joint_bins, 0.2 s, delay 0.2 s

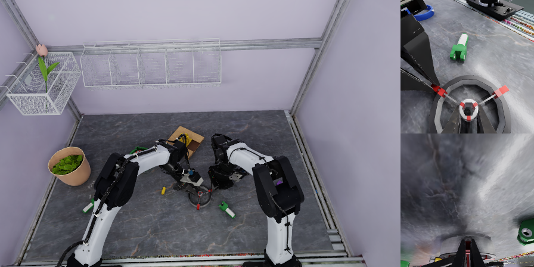R joints 22 112 77 -56 -20 90, 299 -120 27, -16 30 -94, -93 -36 4, 7. L joints -34 139 103 -60 58 98, 281 -57 29, -51 -69 -52, -80 61 -1, 20. Camera -106 -60 888, 63 -1 -78, -2 -100 -1

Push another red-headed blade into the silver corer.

128 128 128 128 128 128 0 128 128 128 128 128 128 0
